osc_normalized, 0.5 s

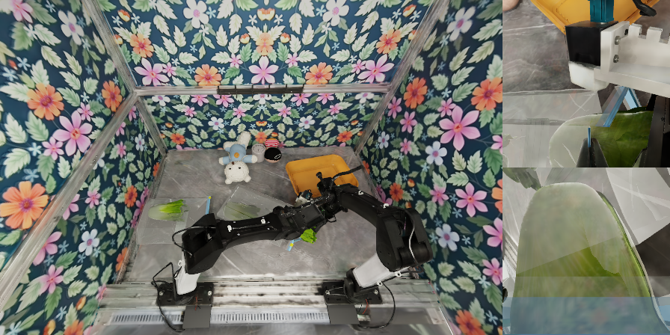R 223 -148 91, -17 62 -77, 38 -67 -63, 72. L 253 -110 144, 65 -21 -73, -48 -86 -18, 2. Camera -124 52 890, 64 1 -77, 0 -100 -1

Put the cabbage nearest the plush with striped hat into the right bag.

[-0.005, -0.003, -0.001, 0.001, 0.003, 0.002, -0.35, 0.000, 0.000, 0.000, 0.000, 0.000, 0.000, 1.00]
